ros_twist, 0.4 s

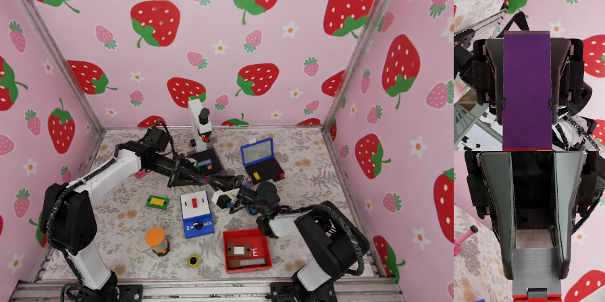R 293 -26 217, 45 88 12, 49 -36 79, 23. L 282 15 242, -28 -93 -23, 49 -35 80, 23. Camera -141 -67 884, 64 -1 -77, -2 -100 -1

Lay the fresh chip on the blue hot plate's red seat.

right_twist: {linear: {x: 0.002, y: -0.010, z: -0.012}, angular: {x: 0.00, y: 0.01, z: 0.00}}
right_gripper: {position: 0.000}
left_twist: {linear: {x: -0.009, y: 0.016, z: 0.012}, angular: {x: -0.02, y: 0.00, z: -0.02}}
left_gripper: {position: 0.000}
